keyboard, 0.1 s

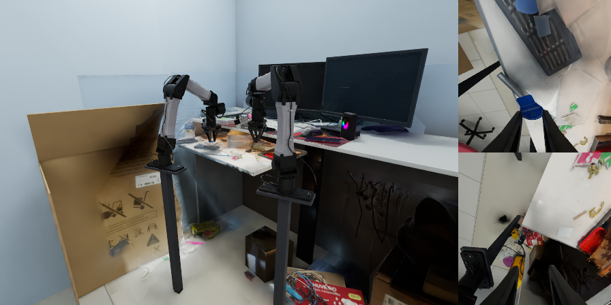R 127 292 1103, -2 100 1, 40 0 92, 42. L -109 367 1386, 1 100 0, 86 -1 51, 28. Camera 450, -1 31 95, 100 2 0

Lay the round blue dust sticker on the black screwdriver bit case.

L> a8 r1 w11 q1 x4
